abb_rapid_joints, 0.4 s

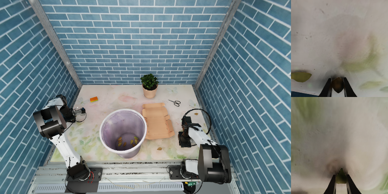R joints -3 74 34 -50 0 87, 173 -315 13, 0 0 -100, -100 2 0, 16. L joints 29 124 93 -59 0 92, 360 499 13, -1 1 -100, -90 -44 0, 17. Camera -125 -45 883, 64 -2 -77, -1 -100 2
T_ROB_R: MoveAbsJ [-3.2,73.8,33.8,-49.6,-0.5,87.5], vmax, fine, tool0;
T_ROB_R: g_MoveTo 15.7;
T_ROB_L: MoveAbsJ [28.5,123.8,92.9,-58.8,-0.2,91.9], vmax, fine, tool0;
T_ROB_L: g_MoveTo 17.3;

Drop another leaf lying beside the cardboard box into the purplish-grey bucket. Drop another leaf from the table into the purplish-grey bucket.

T_ROB_R: MoveAbsJ [-3.3,70.8,37.9,-56.2,-0.5,87.4], vmax, fine, tool0;
T_ROB_R: g_MoveTo 0.0;
T_ROB_L: MoveAbsJ [28.5,122.1,96.3,-63.5,0.0,91.9], vmax, fine, tool0;
T_ROB_L: g_MoveTo 0.0;
